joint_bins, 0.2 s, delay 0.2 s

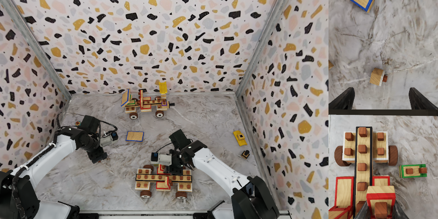R joints 33 78 51 -45 -26 -50, 197 -90 104, 2 53 -85, 100 -4 0, 31. L joints -16 83 61 -53 1 46, 285 221 112, 24 -7 -97, -86 -48 -18, 77. Camera -118 -107 907, 63 2 -77, 0 -100 -3

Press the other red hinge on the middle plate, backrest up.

112 129 106 166 95 132 0 128 128 128 128 128 128 210
